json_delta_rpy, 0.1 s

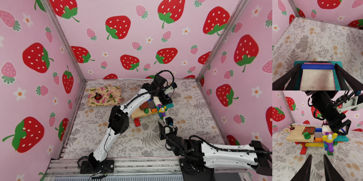R 198 -90 202, 92 28 -26, 29 -96 0, 32. L 396 -169 189, 19 -70 -69, -96 -27 0, 88. Camera -107 71 893, 63 -1 -78, -2 -100 0

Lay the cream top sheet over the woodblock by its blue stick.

{"right": {"grip": 0.34}, "left": {"grip": 0.72}}
